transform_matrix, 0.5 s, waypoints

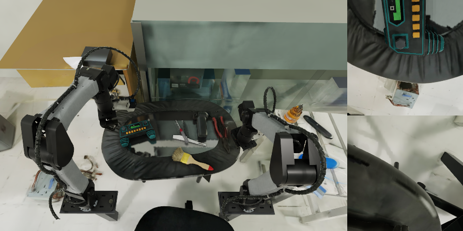R 229 -310 43, -1 -1 -100, -92 -39 1, 3. L 293 238 160, 0 1 -100, -96 -28 0, 93. Camera -163 -11 872, 56 -1 -83, 0 -100 1
right matrix: 0.386 -0.922 -0.008 0.229 -0.922 -0.386 -0.006 -0.310 0.002 0.009 -1.000 0.043; gripper: 0.003
left matrix: 0.281 -0.960 -0.004 0.293 -0.960 -0.281 0.010 0.238 -0.011 0.001 -1.000 0.160; gripper: 0.093

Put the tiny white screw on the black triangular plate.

right matrix: 0.380 -0.925 -0.004 0.229 -0.925 -0.380 -0.002 -0.325 0.000 0.004 -1.000 0.164; gripper: 0.000
